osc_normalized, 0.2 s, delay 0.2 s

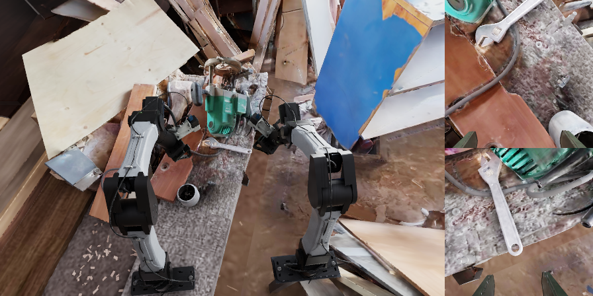R 437 -138 101, 36 50 -79, 76 -65 -6, 43. L 399 141 167, 18 -41 -90, -88 -47 4, 71. Camera -123 37 973, 53 -3 -85, -9 -100 -2

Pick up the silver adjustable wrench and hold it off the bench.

[0.016, 0.045, -0.070, 0.007, -0.016, 0.066, 0.08, 0.026, -0.027, -0.025, -0.005, -0.007, -0.089, -0.54]
